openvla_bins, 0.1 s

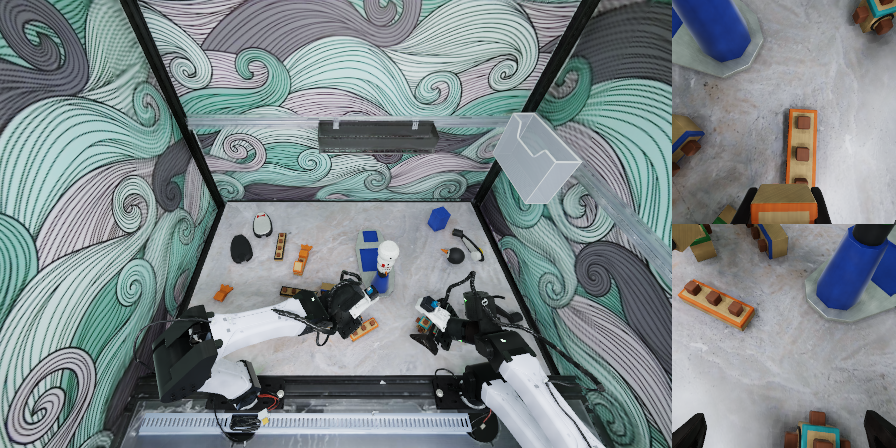R 247 285 795, -63 10 77, 54 -65 53, 95. L 55 273 790, 44 33 84, 55 64 -54, 31. Camera 869, 0 -66 -75

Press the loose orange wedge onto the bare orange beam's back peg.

128 128 128 128 129 128 247 128 131 129 128 129 129 0
